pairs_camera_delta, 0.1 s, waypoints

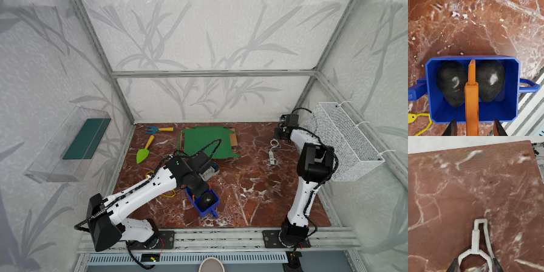R 468 -10 1058, 8 2 100, 99 9 -8, 30. L -12 226 733, 27 49 83, 59 60 -54, 33. Camera 882, -1 -65 -76

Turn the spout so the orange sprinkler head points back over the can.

R: position x=-8 y=-11 z=-36 rotation rx=+0.2 ry=+0.0 rz=+0.5 grip=+1 | L: position x=-6 y=-14 z=-11 rotation rx=+0.6 ry=-1.8 rz=-2.0 grip=+1
